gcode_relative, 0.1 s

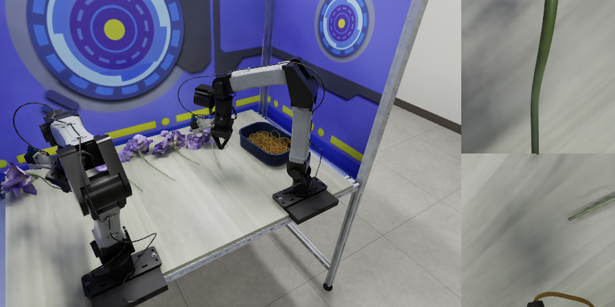R 240 -129 134, 2 7 -100, 76 -65 -3, 1. L 233 378 166, 26 28 -92, 76 -65 2, 2. Camera -581 316 765, 70 -41 -58, -51 -86 0

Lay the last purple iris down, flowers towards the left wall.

T1 G91 G1 X-6.0 Y15.5 Z-0.2 A0.0 B0.0 C1.2 S0.0
T2 G91 G1 X0.1 Y1.0 Z-4.4 A-0.1 B0.1 C2.7 S0.0
